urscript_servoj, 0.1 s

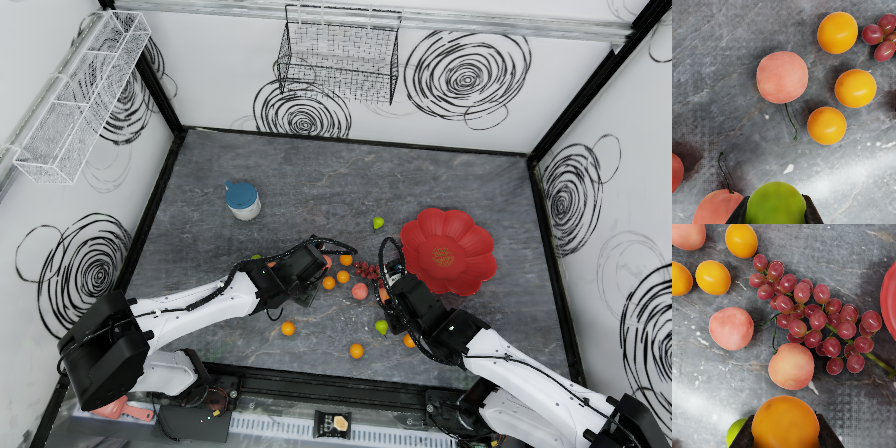R joints 47 65 32 -25 10 16, 210 -126 89, 49 26 -83, 46 -89 0, 29. L joints -47 83 47 -30 -9 -22, 239 87 78, 39 -17 -90, -40 -92 0, 28. Camera -38 4 896, 48 3 -88, 9 -100 2
servoj([0.8157, 1.1320, 0.5661, -0.4367, 0.1710, 0.2748]) # right
rq_move(175) # right
servoj([-0.8180, 1.4572, 0.8272, -0.5194, -0.1637, -0.3815]) # left
rq_move(176) # left

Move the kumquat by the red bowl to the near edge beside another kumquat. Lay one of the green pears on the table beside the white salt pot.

servoj([1.0496, 1.2646, 0.7133, -0.5920, 0.1808, 0.3584]) # right
rq_move(213) # right
servoj([-0.5613, 1.4577, 0.8752, -0.5602, -0.0760, -0.1775]) # left
rq_move(220) # left
